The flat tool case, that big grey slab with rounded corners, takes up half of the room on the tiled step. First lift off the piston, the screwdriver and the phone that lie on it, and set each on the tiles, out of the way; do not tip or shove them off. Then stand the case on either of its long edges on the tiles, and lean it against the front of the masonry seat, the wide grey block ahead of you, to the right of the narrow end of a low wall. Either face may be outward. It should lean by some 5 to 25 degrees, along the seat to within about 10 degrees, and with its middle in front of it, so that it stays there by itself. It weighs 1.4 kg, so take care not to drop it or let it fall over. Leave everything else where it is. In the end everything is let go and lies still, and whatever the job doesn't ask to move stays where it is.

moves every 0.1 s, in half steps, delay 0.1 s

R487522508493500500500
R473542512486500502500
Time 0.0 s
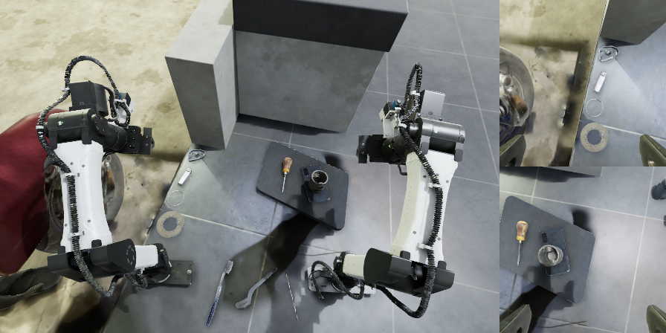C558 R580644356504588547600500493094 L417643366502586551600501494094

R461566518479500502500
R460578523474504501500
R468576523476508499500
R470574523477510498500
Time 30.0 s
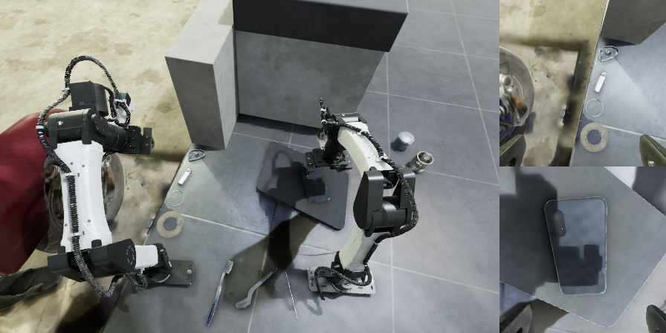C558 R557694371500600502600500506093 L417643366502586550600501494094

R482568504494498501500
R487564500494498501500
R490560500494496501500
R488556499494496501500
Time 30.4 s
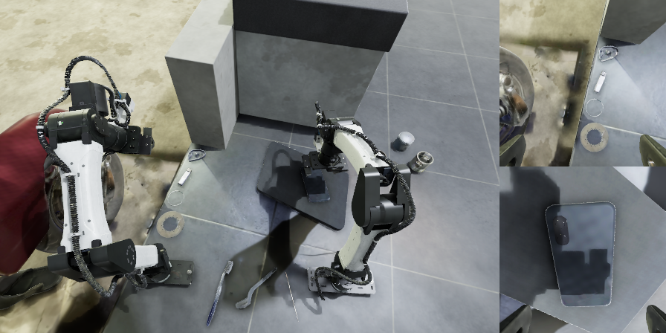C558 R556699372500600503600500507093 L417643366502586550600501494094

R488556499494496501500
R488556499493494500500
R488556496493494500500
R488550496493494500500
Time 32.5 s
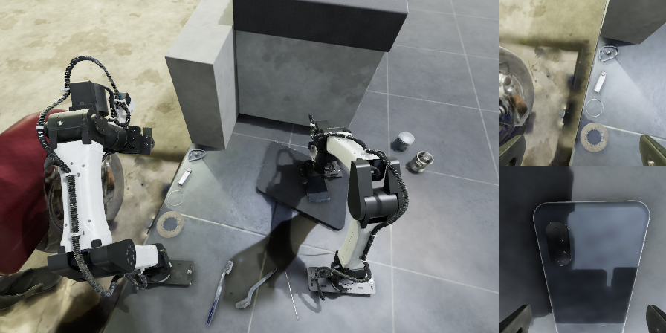C558 R555712370500600498599500511093 L417643366502586550600501494094

R498528509
R497522510
R498520509
R498518506
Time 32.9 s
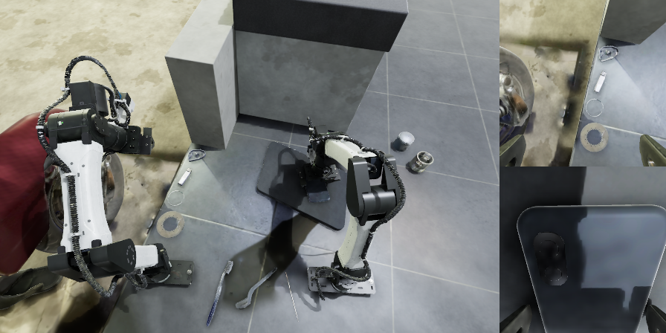C558 R555716371500600499599500512093 L417643366502586550600501494094

R499516504
R499516502502500501469
R499516502500502500469
R500516500500502500483
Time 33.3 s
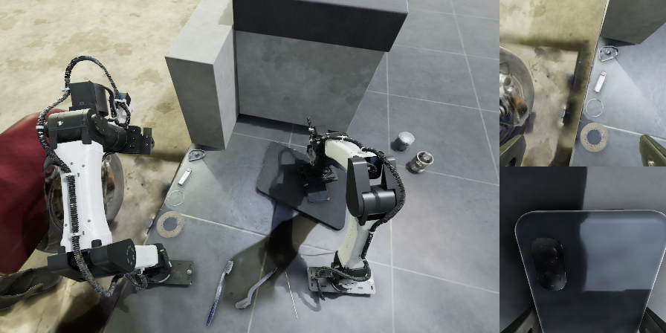C558 R554716371500600500599500512076 L417643366502586550600501494094

R503516500498502499486
R503516500500502500486
R503516500498502499486
R503478500498508499490
R503440500500514500490
R519404492500522500490
R535368484502528501490
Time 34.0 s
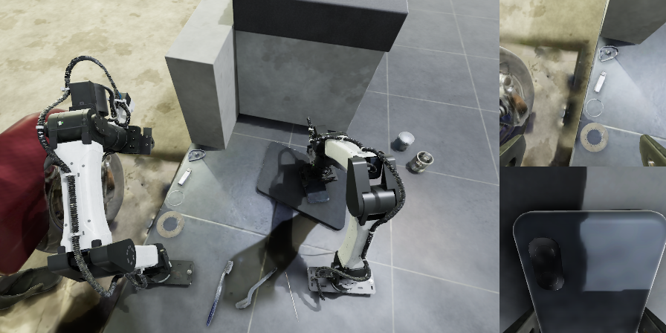C558 R555715370500600497599500510077 L417643366502586550600501494094

R556378469504530501490
R572402454506532499490
R577436440503528500490
R553464450498520499490
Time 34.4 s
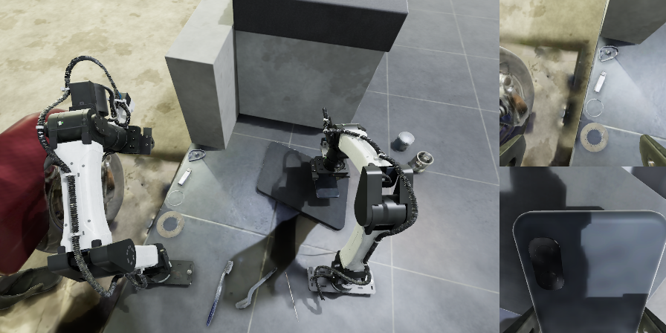C558 R564702367500600501600500497077 L417643366502586550600501494094

R551476446497516500490
R557478450500516500490
R569474444503516500490
R556470462506514499490
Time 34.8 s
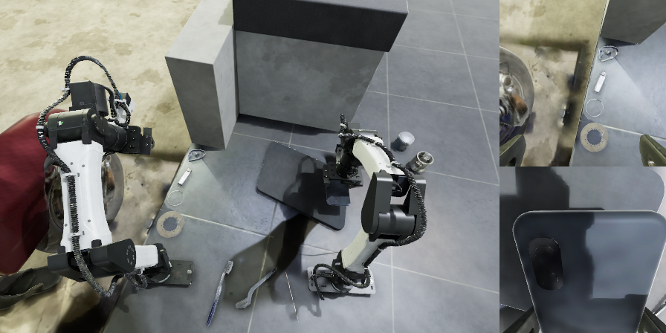C558 R574702359499600497599500486077 L417643366502586550600501494094

R552472461507512498490
R555476456506510499490
R568478446506514499490
R556476462507512498490
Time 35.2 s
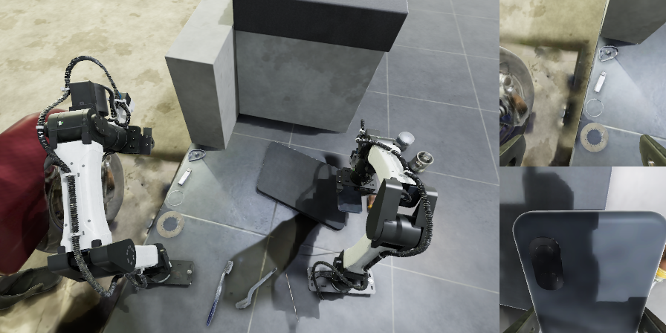C558 R583702352499600497598501478077 L417643366502586550600501494094

R552476464507508498490
R555478464507508498490
R568480453507512498490
R555478464507510498490
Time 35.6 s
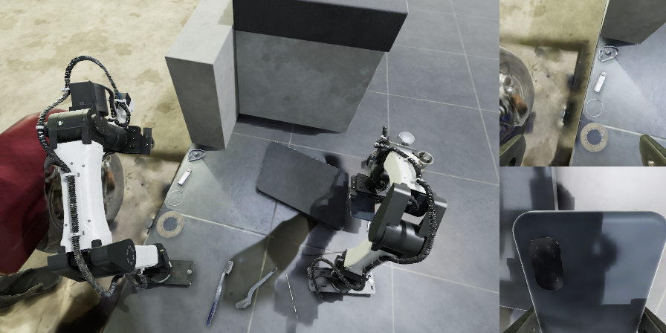C558 R593702346498600497595501470077 L417643366502586550600501494094

R551478466508508496490
R555478466508508496490
R568480456506512495490
R555480466506510495490
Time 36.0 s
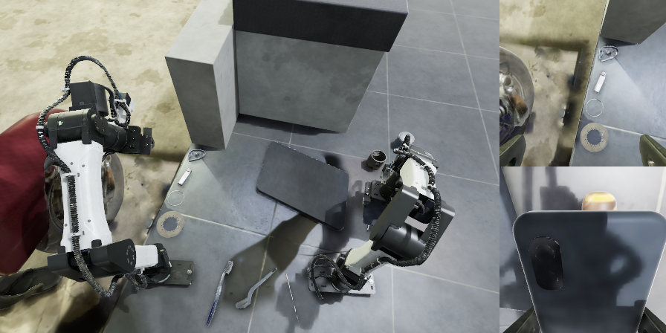C558 R602702339497600497593501463077 L417643366502586550600501494094

R553484470506508495490
R560490467506508495490
R573494460506512495490
R557494470506510495490
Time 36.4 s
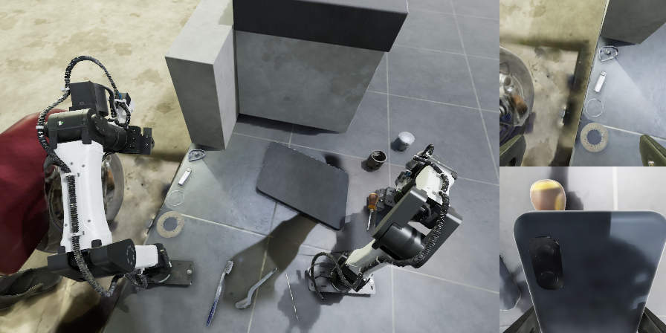C558 R611702332498600498590501456077 L417643366502586550600501494094

R544518481504508495490
R540538487504508495490
R542552484502512497490
R535538486504510495490
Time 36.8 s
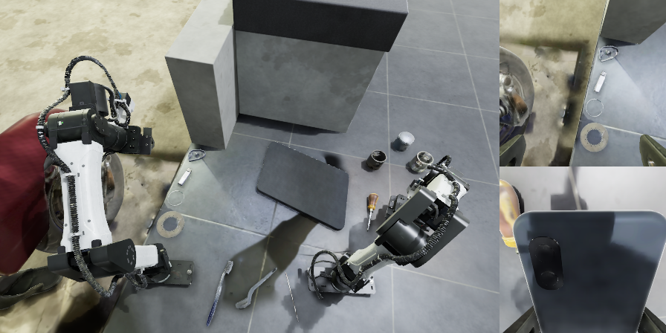C558 R617709328497600498587502451077 L417643366502586550600501494094

R528530499505508494490
R521526506506508492490
R516530505505508494490
R513528502504510495490
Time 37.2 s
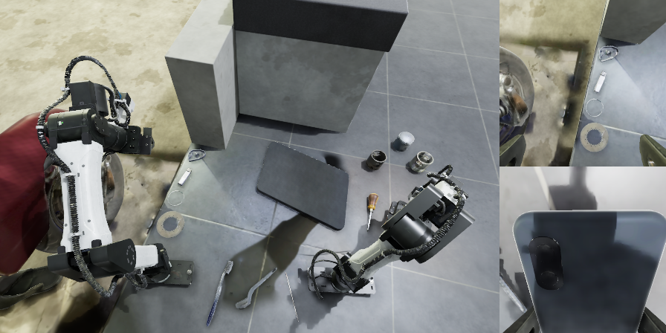C558 R618715327498600499586501449077 L417643366502586550600501494094

R513520502504510495490
R516510505504510495490
R515508504504510495490
R512510501504510495490
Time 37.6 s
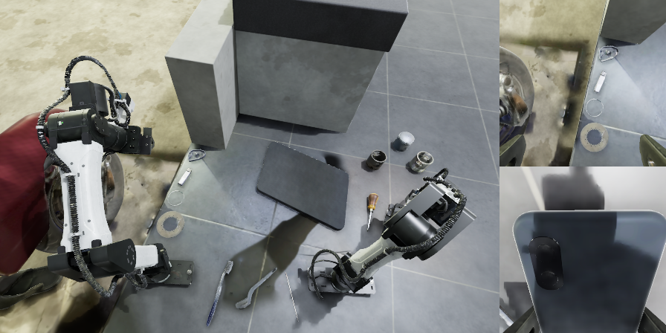C558 R619718328498600499586501449077 L417643366502586550600501494094

R510512500502510497490
R508512499502510497490
R512510501502510497490
R510504500502508497490
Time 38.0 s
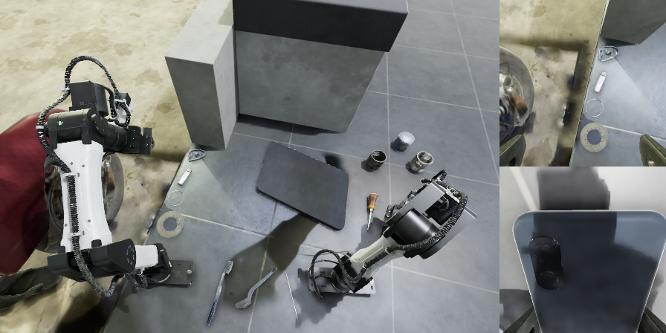C558 R619721327499600499586501449077 L417643366502586550600501494094

R512498501502508497490
R510496500502508497490
R508496499501508498490
R508496499501508498490
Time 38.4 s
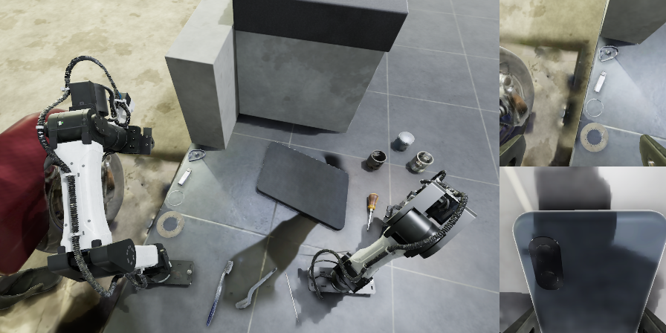C558 R619722328499600500586501449077 L417643366502586550600501494094

R508496499501508498490
R507496498501508498490
R506496499501506498490
R503496502
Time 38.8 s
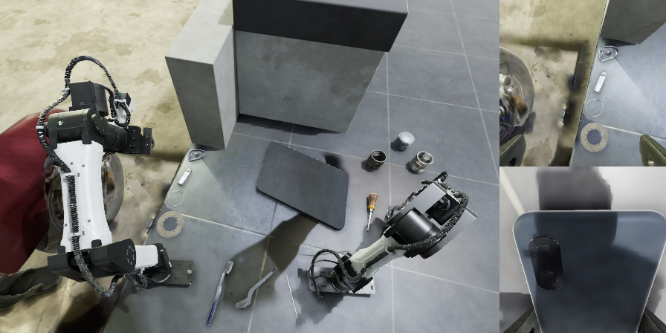C558 R620722327499600500584501446077 L417643366502586550600501494094

R502496504
R502496504
R502496504
R502496504
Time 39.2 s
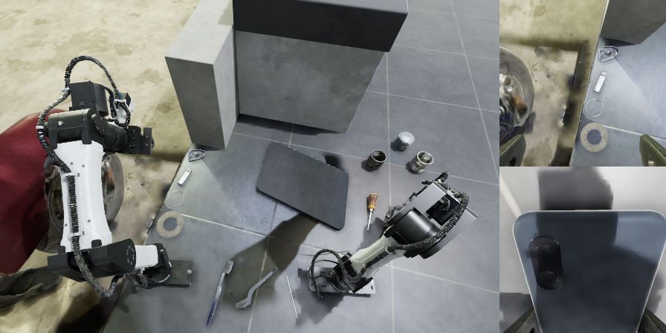C558 R620721327499600500583501445077 L417643366502586550600501494094

R502496504
R502496504
R503496502
R503496502
R503496502
R503496502
R503496502
R503496502
R503496502
R503496502
R503496502
R503496502
R503498502501500498518
R502498501500500500518
R500500500500500500514
hold
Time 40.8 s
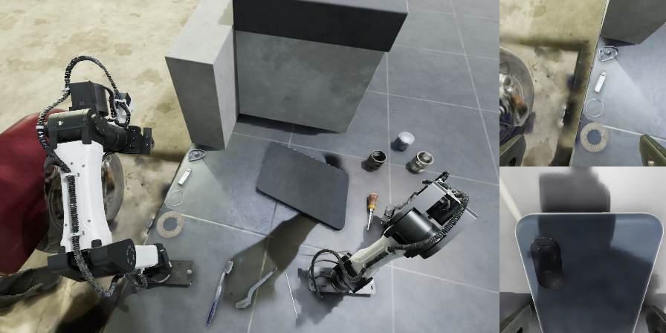C558 R621721328500600500583500445093 L417643366502586550600501494094

R495502496
R495502496
R495470496
R495440496503498500500
R491396498
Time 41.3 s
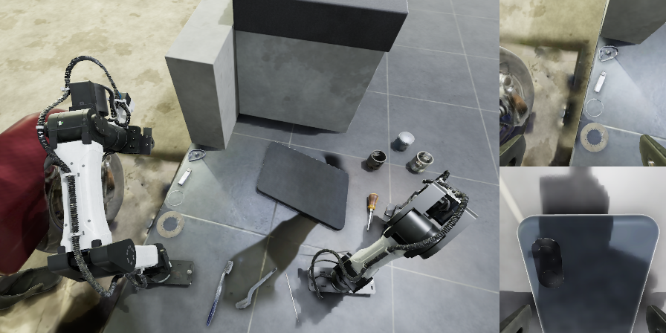C558 R621718328501600501583500445093 L417643366502586550600501494094

R484370498503498500500
R440384497500496503500
R396412495498496509500
R370460493495498514500
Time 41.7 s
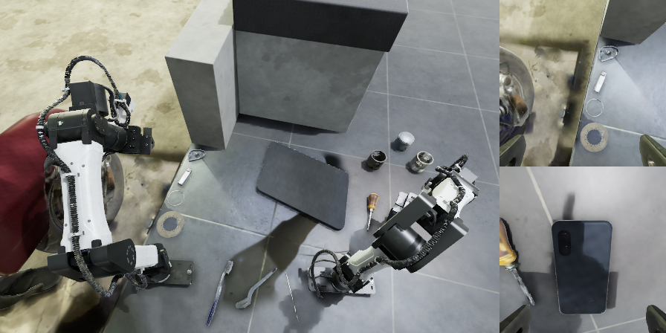C558 R619697330509599507585496447093 L417643366502586550600501494094

R373494492495502514500
R380522487492506514500
R412528487492508514500
R422524491496510509500
